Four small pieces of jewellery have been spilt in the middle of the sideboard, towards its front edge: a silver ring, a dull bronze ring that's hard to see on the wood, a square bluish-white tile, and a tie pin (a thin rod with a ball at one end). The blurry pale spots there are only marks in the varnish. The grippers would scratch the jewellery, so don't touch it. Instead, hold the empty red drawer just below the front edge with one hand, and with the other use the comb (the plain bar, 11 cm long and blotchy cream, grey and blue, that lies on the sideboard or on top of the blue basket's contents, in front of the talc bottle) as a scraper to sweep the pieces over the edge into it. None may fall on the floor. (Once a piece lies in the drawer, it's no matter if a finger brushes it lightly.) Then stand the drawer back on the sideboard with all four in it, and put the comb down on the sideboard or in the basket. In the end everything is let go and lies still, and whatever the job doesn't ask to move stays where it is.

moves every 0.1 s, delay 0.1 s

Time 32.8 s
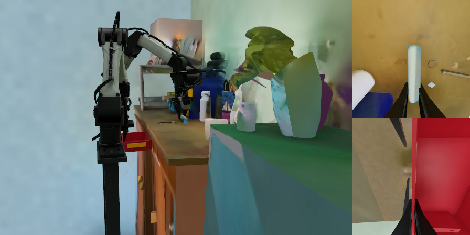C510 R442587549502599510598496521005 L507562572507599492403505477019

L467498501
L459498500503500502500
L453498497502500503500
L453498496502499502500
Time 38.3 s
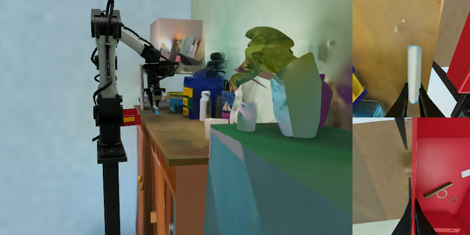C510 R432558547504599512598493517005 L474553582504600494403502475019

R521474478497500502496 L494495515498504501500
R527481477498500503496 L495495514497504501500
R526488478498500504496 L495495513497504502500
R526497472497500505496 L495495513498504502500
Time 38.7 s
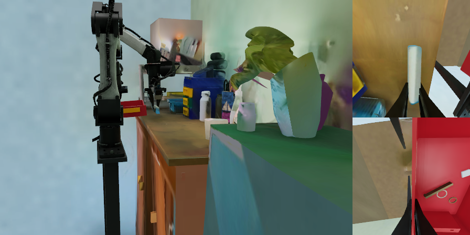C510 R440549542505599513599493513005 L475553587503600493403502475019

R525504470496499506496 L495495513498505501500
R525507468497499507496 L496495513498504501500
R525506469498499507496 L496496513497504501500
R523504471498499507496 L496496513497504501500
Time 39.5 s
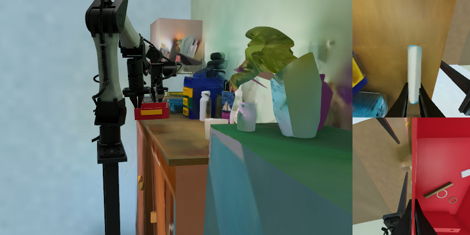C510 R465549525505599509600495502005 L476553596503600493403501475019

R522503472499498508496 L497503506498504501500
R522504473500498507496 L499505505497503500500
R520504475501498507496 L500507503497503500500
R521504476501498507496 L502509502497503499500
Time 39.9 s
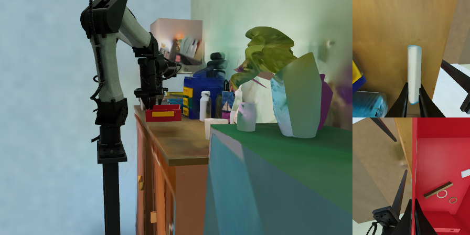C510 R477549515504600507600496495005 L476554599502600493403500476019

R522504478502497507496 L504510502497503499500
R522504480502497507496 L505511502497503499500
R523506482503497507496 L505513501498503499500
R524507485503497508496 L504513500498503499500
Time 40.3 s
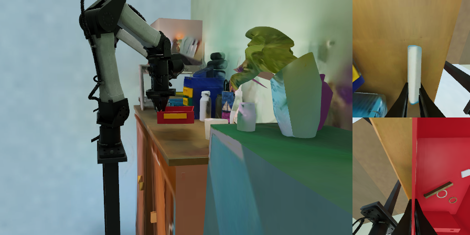C510 R489549506504600507599496490005 L477556600503600493403501476019

R522508489503497508496 L504512499498503498500
R517517497504496506496 L504512499498503498500
R512522505506495504496 L505512499498502498500
R509525510507495503496 L505512499498502499500
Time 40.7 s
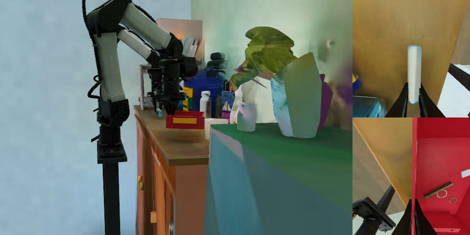C510 R496551499501600504599500487005 L477559600504600493403502477019

R505528511507496503496 L504511499498502499500
R501527512507496503496 L504510499498502499500
R499524513507497502496 L503509499498502499500
R499521513507497502496 L503508499498502499500
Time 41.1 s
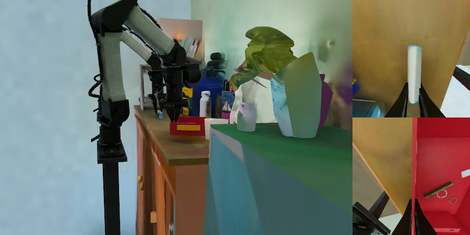C510 R499557499502600505599499488005 L478562600505600493403503477019

R499518512506497502496 L502508499498502499500
R498518512506497503496 L501508499498502499500
R497516511506498504496 L501507499498502500500
R495511509504499504496 L499504500499501501500
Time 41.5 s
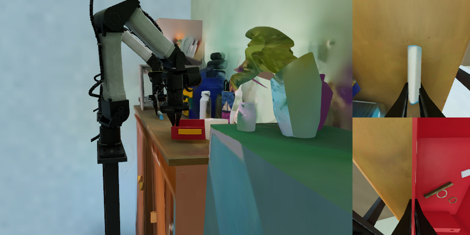C510 R500560500504600507599497489005 L479562600506600492403504477019

R494506507502499504496 L497501501501500501500
R493505506502499504496 L498501501
R494505506502499504496 L499502501
R496505506503500503496 L499502501
R496505506503500503496 L499502501
R495505507503500503496 L499501501
R495505507503499503496 L499502501
R495505507503499503496 L499501501
R496505506503499503496 L499502501
R496505506503499503496 L499501502
R495505506503499503496 L499501502
R495505507503499503496 L499502501
R495505507503499503496 L499501501
R495505507503499503496 L499501501
R496505506503499503524 L499501501500500501536
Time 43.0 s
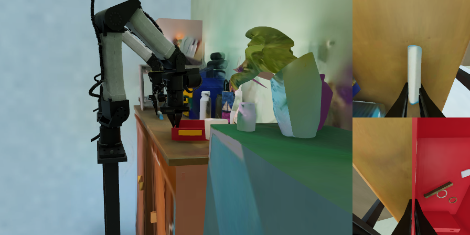C510 R500561500504600507599497488005 L479562600506600492403504477019

R496505506503499503524 L499502501501500501536
R495505506503499503518 L499501501501501501521
R495505507503499503500 L499501501
R495505507503499503500 L499501501
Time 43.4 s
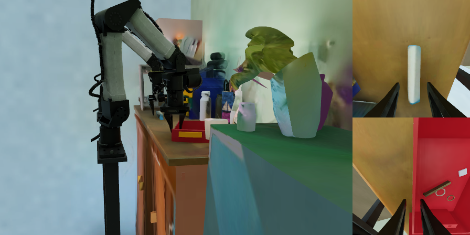C510 R500561500504600507599497488027 L479562600506600493403504477054

R495505507503499503500 L499501501
R495484505503499503500 L498480502
R495462504503499503500 L498459503
R495442503503499503500 L498439504
R495431503503499502500 L498425503
R489455499501499505500 L493445504
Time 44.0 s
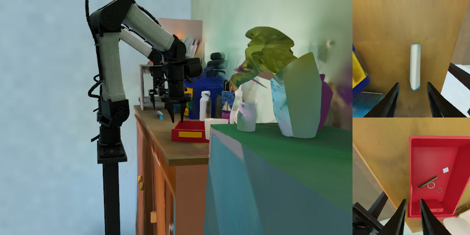C510 R503546502508599510599493488027 L481549600507599492403505477054

R484481496499499508500 L487470505
R483501495498499510500 L485490505501501505500
R487503498499499508500 L489494504501501504500
R492503501501499506500 L494494504
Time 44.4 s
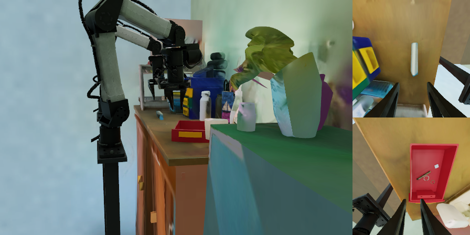C510 R501540500506599509599495488027 L479543600506600493403504477054

R494502503501499505500 L496494504
R495502503502499504500 L497494503
R495502504502499504500 L498494503
R495502504502499504500 L498494503
R495502504502499504500 L498494503
R495502504502499504500 L498494503
R495502504502499504500 L498494503
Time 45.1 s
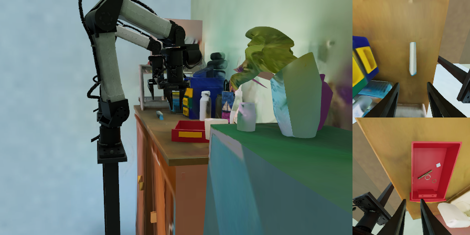C510 R500541500505600508599496488027 L478543600504600493403502477054

R495502504502499504500 L499494503
R495502504502499504500 L500494503
R496502504502499504500 L501494502
R497502504502499503500 L502495501
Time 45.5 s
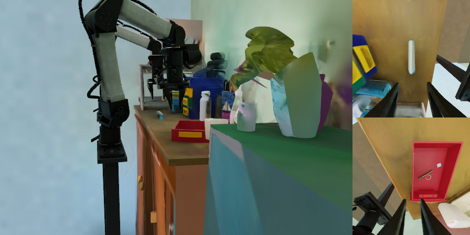C510 R500541500504600508599497488027 L477543601503600493403501477054

R498502503 L502496500
R499502502 L502496500
R499502502 L502496500
R499502502 L502496500
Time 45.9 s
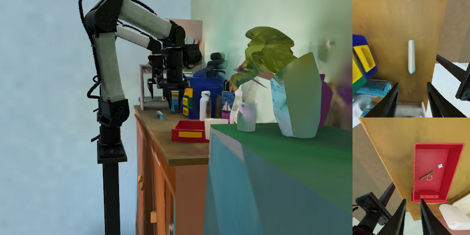C510 R499541500503600509599498488027 L477543601503600493403501477054

R499502502 L502496500
R499502502 L502496500
R499502502 L502496500
R499502501 L502497500
L502498500
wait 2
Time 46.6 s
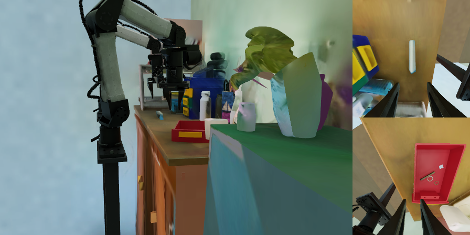C510 R499541500502600510599499489027 L478542601504600493403503478054

hold
hold
hold
hold
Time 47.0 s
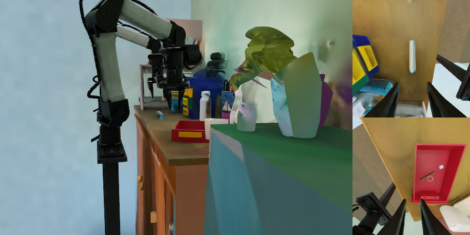C510 R499541501502599510599499489027 L478542601504600493403503478054

hold
hold
hold
hold
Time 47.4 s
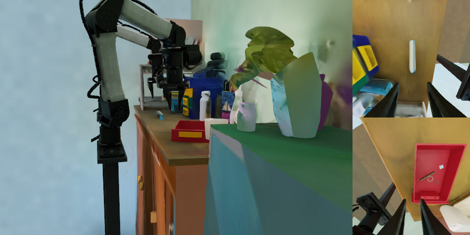C510 R499541500502599510599500489027 L478542601504600493403503478054

hold
hold
hold
hold
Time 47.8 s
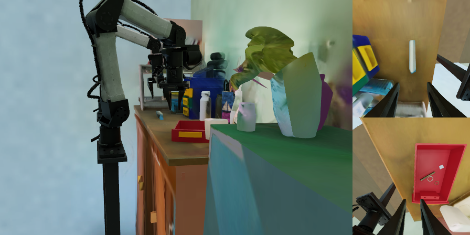C510 R499541500502599510599500489027 L478542601504600493403503478054

done
